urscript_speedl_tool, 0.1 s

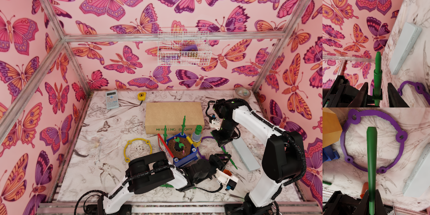R 278 776 403, -1 99 -14, 95 6 32, 9. L 294 773 331, 88 8 47, -1 99 -14, 30. Camera 880, -1 77 64, 100 1 0

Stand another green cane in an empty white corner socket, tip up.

speedl(in_tool([0.000, 0.000, 0.000, 0.00, 0.00, 0.00]), a=5) # right
rq_move(255) # right
speedl(in_tool([0.000, 0.000, 0.000, 0.00, 0.00, 0.00]), a=5) # left
rq_move(174) # left
